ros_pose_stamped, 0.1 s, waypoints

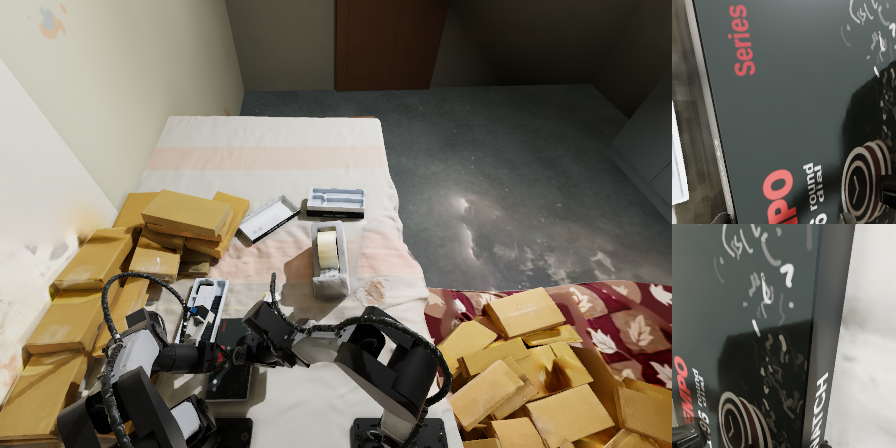R 163 136 22, 6 61 -79, 7 -79 -60, 28. L 158 211 25, 25 -47 -85, -10 -88 46, 48. Camera -94 -64 849, 63 -1 -78, 0 -100 1
right_pose: {position: {x: 0.1628, y: 0.1358, z: 0.0220}, orientation: {x: -0.947, y: -0.023, z: -0.038, w: 0.319}}
right_gripper: {position: 0.0284}
left_pose: {position: {x: 0.1585, y: 0.2113, z: 0.0251}, orientation: {x: 0.961, y: -0.016, z: 0.133, w: 0.243}}
left_gripper: {position: 0.0482}

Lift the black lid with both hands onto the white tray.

right_pose: {position: {x: 0.1653, y: 0.1397, z: 0.0250}, orientation: {x: -0.944, y: -0.027, z: -0.041, w: 0.327}}
right_gripper: {position: 0.0282}
left_pose: {position: {x: 0.1606, y: 0.2033, z: 0.0315}, orientation: {x: 0.952, y: -0.033, z: 0.145, w: 0.267}}
left_gripper: {position: 0.0481}
